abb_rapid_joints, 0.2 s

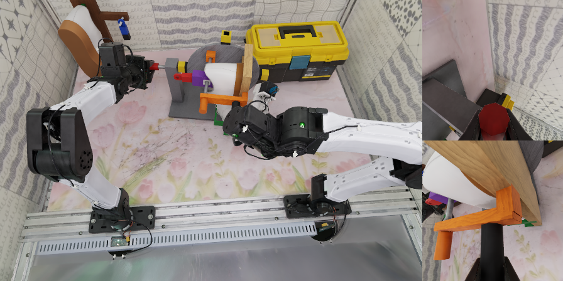R joints 76 68 66 -50 43 85, 183 -51 263, 76 28 -58, -15 -80 -58, 23. L joints -7 92 62 -1 17 -88, 464 198 186, 77 -40 -50, 51 -9 86, 26. Camera -192 26 833, 48 -2 -88, -7 -100 -2
T_ROB_R: MoveAbsJ [76.2,67.7,66.3,-49.6,42.6,85.3], vmax, fine, tool0;
T_ROB_R: g_MoveTo 22.8;
T_ROB_L: MoveAbsJ [-6.9,92.4,62.1,-0.8,17.3,-87.7], vmax, fine, tool0;
T_ROB_L: g_MoveTo 25.8;

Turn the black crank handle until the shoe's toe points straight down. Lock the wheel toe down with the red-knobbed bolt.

T_ROB_R: MoveAbsJ [76.2,68.8,67.3,-43.6,42.3,85.5], vmax, fine, tool0;
T_ROB_R: g_MoveTo 0.0;
T_ROB_L: g_MoveTo 0.0;
